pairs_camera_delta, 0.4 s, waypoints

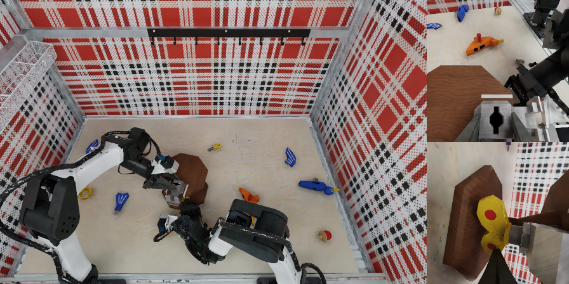R -95 217 897, -27 -51 82, -8 -83 -55, 0. L -129 139 819, 81 50 30, -23 74 -63, 30. Camera 876, 1 -64 -77

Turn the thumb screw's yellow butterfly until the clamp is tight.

R: position x=+0 y=-7 z=+7 rotation rx=+0.1 ry=-6.2 rz=-7.7 | L: position x=+0 y=+0 z=+0 rotation rx=+0.3 ry=-0.3 rz=+0.1 grip=-30
